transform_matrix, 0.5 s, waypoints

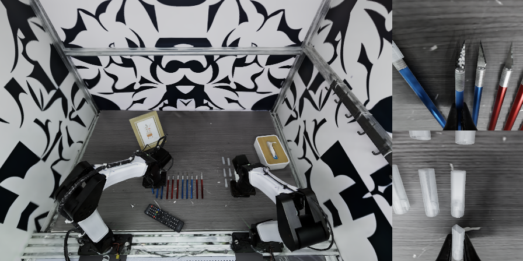R 192 -258 17, 1 1 -100, 1 -100 -1, 12. L 240 123 15, 5 -1 -100, 0 -100 1, 7. Camera -121 -45 885, 63 -2 -78, -2 -100 1
right matrix: 1.000 0.006 0.013 0.192 0.006 -1.000 0.014 -0.258 0.013 -0.014 -1.000 0.017; gripper: 0.012
left matrix: 0.999 -0.002 0.052 0.240 -0.001 -1.000 -0.013 0.123 0.052 0.013 -0.999 0.015; gripper: 0.007

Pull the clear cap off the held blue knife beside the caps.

right matrix: 1.000 -0.002 -0.005 0.186 -0.002 -1.000 0.002 -0.262 -0.005 -0.002 -1.000 0.018; gripper: 0.023
left matrix: 0.999 -0.002 0.040 0.238 -0.002 -1.000 0.000 0.125 0.040 0.000 -0.999 0.014; gripper: 0.021
